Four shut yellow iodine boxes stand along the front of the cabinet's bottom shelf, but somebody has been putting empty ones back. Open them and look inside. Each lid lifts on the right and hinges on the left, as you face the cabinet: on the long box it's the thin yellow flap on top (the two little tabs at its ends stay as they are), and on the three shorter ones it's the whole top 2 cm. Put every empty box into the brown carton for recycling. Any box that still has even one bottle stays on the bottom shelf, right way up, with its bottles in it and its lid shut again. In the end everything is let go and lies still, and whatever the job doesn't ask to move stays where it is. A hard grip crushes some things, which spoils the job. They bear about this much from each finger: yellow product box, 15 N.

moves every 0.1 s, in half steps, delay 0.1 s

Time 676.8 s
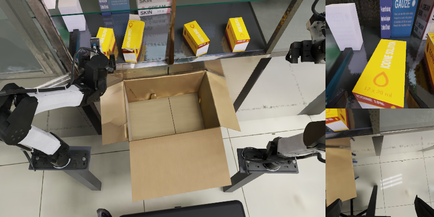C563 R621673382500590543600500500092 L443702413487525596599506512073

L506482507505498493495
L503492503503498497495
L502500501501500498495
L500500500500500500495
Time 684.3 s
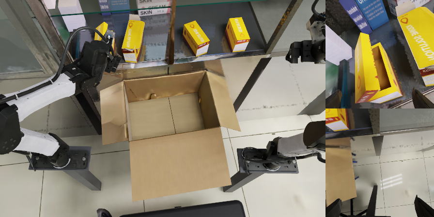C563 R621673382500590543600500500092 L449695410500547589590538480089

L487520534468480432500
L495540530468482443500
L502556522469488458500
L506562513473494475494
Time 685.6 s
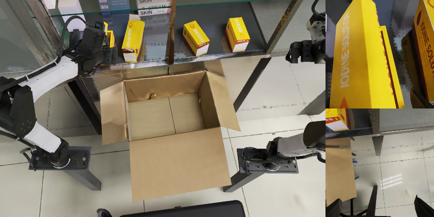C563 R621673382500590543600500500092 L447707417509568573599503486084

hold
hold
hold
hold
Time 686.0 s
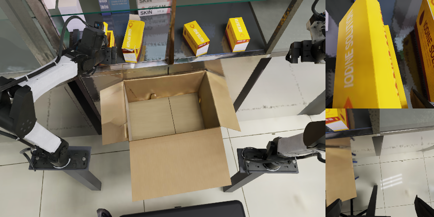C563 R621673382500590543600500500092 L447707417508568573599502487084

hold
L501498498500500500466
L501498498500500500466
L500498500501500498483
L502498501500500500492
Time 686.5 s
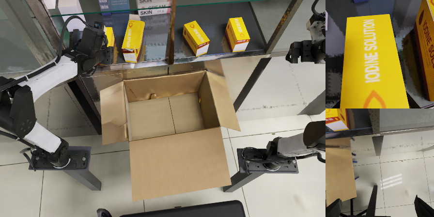C563 R621673382500590543600500500092 L447707417509568573599502487058

L500498500500500500492
L500498500500500500492
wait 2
L501476492
L502454484
L510452440
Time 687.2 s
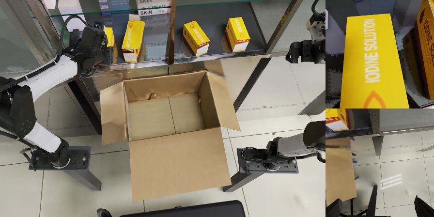C563 R621673382500590543600500500092 L446707416508570571599502487058

L516452401508500497490
L522456371513498494490
L512472361511494498490
L504488362509488499490
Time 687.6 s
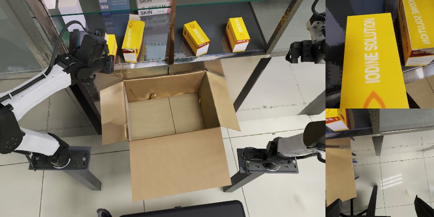C563 R621673382500590543600500500092 L451701399512571570598501482058

L500494367508486501490
L519492383507480498490
L542490401505472498490
L582490448502464494490
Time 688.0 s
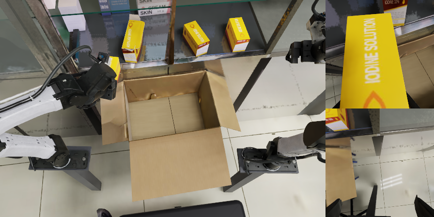C563 R621673382500590543600500500092 L456702373511574566597505478058

L618478494503458486490
L633482517501456485490
L635492517498460489490
L617528519498466489490
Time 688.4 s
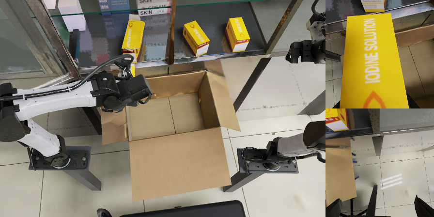C563 R621673382500590543600500500092 L475702367500580560599506492057

L600564519497470490490
L552604516498478495490
L524626516500484496490
L491640514500488500490
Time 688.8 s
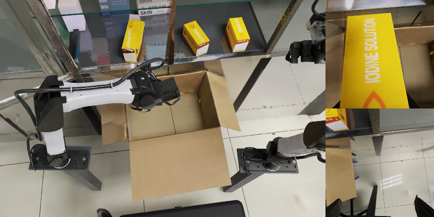C563 R621673382500590543600500500092 L491714370497583556600500505057

L470654512496490509490
L463660514497492514490
L462656515497492514490
L464634510499494513490
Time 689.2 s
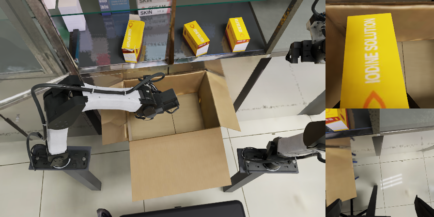C563 R621673382500590543600500500092 L492737372497584554599497510057

L466614506499496513490
L469596503502498511490
L471588502503498510490
L470580501504498512490
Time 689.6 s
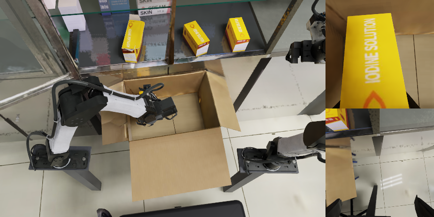C563 R621673382500590543600500500092 L491755373496585552599498511057

L468572500504498512490
L468548500505498510490
L468528500505498510490
L471516502505498510490
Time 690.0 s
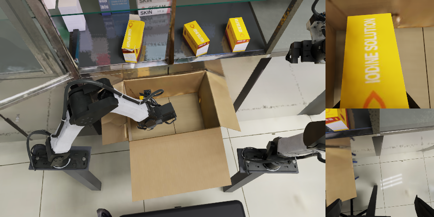C563 R621673382500590543600500500092 L491764372495586551599499511057

L473514503505498508490
L473514503505498508490
L473512503505498508490
L475510503505498508490
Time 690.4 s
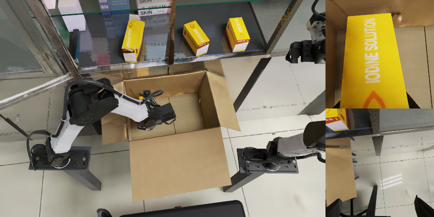C563 R621673382500590543600500500092 L490765372495586551599499511057

L483506506506498507490
L491500507507498505490
L493500506
L497498503
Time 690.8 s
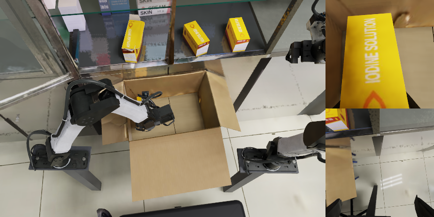C563 R621673382500590543600500500092 L487766372492585553599502512057

hold
hold
hold
hold
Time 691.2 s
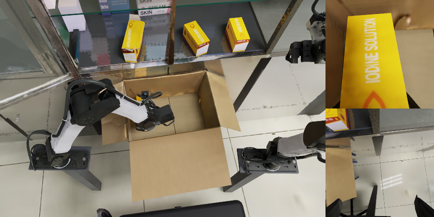C563 R621673382500590543600500500092 L487766373491584554599503512057

R469510497509490505493 L503500499498502499514
R438518495517480511493 L501500498498502499512
R390530486526464521486 L501498498498502499515
R355534481534454528489 L501498496496502499507
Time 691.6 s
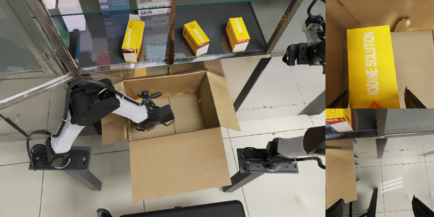C563 R617676383496587549600501506083 L487765373491583555599503512070

R338540475534450534484 L502472490
R335544473531448536488 L503446486
R335548471529448537483 L508404484
R339552468527448536488 L521370489499500491500
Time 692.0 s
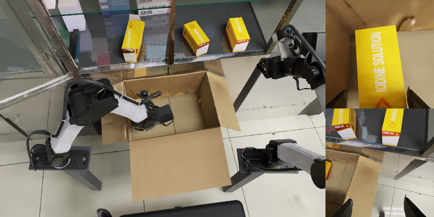C563 R591681382469570564593508537061 L484762372487584553599507512075

R342556465525450535484 L532346495501500485500
R344558466524450533489 L541336499503502482500
R348560465523450530483 L533336504507504481500
R353564465522450526488 L526336510511506483500
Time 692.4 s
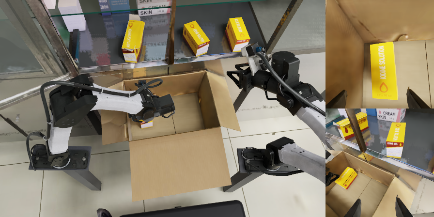C563 R562687380437544564574511566039 L484741372486583553599508514075

R355570466521452523484 L504348534528512483500
R356576468521450519489 L486358559543518482500
R357576475518454515485 L459378579560524489506
R358574484515458510490 L429404591568526500506
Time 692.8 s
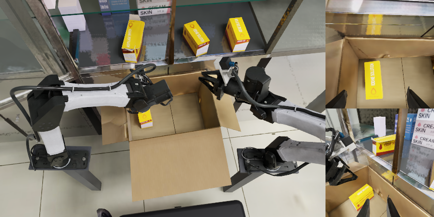C563 R536693378415518550552505585017 L486718379500573568599491510076

R369564501509470504492 L417428588568526513506
R376540521506480500500 L415442581565526525500
R402502531507490503494 L433462558550524532500
R425488529507496503500 L453480538535522537500
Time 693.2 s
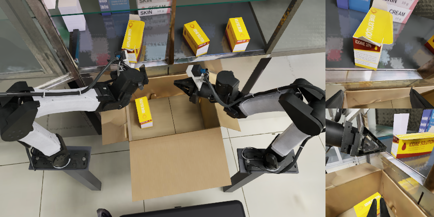C563 R514705380408514537538503593002 L475703396511537592597476497083

R458488514507498503500 L484494515516520532500
R478492507 L504498501504520523500
R490496503 L515496495499520513500
R490492503 L517494494500518506500
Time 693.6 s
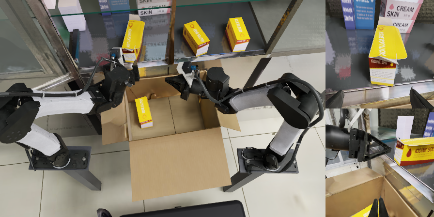C563 R508704382407513535536502593000 L469702401509528596599491493083

R490492503 L515492493499516502500
R490492503 L515492493500514500500
R493494502 L515492495501512498500
R497498501 L511498498500508500500
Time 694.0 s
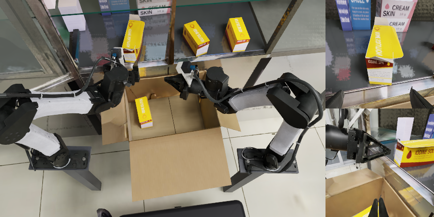C563 R507704382407512535536501593000 L469701400513528595599492489083

L507502498
hold
hold
hold
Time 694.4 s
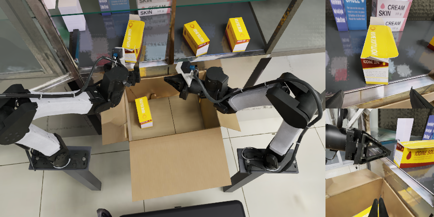C563 R507703382407512536536501593000 L471701400516528595599493486083

hold
L501514520499498497500
L505530538498498493500
L507544554
L514554559494502500500
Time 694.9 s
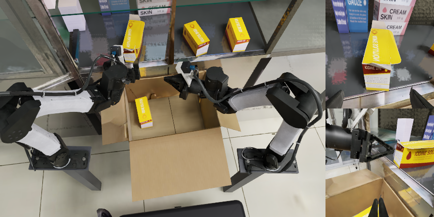C563 R507703382407512536536500593000 L470701404515526595599489488083

L516532558
L523510558
L526490555
L527488553501504496500
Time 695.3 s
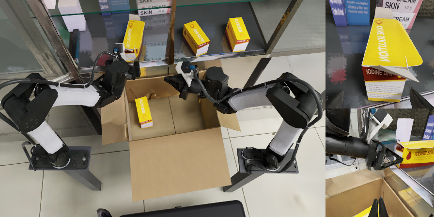C563 R507703382407512536536500593000 L470709412514530594599490488083

L522492536501504498495
L519494524501502498495
L516494515503502499495
L514494514503502499495
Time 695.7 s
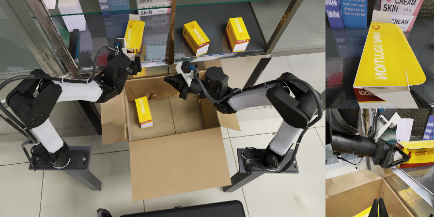C563 R507703382407512536536500593000 L471708416515529594599489487079

L513494511503502499495
L513498511500500500495
L509496510501500498495
L506496507501500498495
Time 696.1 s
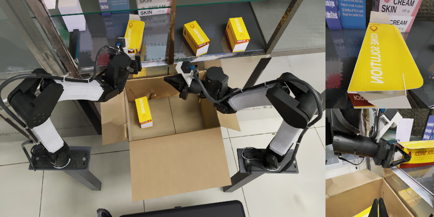C563 R507703382407512536536500593000 L472708417516529594598489487072

L501500503500500500495
L501500503500500500495
L502500501500500500495
L500500500500500500495
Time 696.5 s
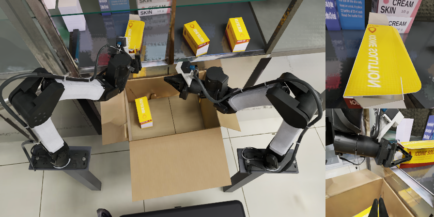C563 R507703382407512536536500593000 L473707417516528594598488487065

L500500500500500500495
L500500500500500500495
L500500500500500500495
L500500500500500500495
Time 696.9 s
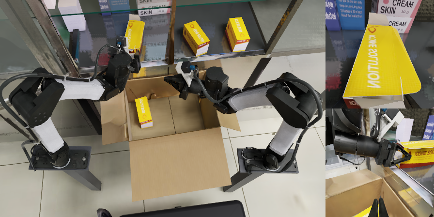C563 R507703382407512536536500593000 L473707418516528594598488487058

L500500500500500500495
L500500500500500500495
hold
hold
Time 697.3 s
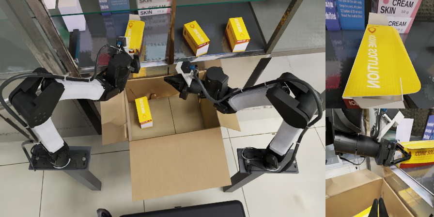C563 R507703382407512536536500593000 L473707418516528594598488487055

L500488500500500500508
L500476500
L500476500
L497478497
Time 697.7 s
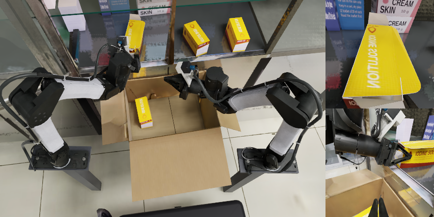C563 R507703382407512536536500593000 L473707418516529594599489487055

L497480497
L497480497
L497480497
L497480497
L497480497
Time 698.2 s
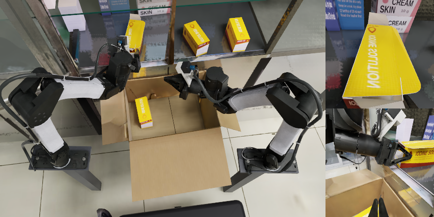C563 R507703382407512536536500593000 L473707418516530594599490487055

L498482499
L498488499
L498496499
hold
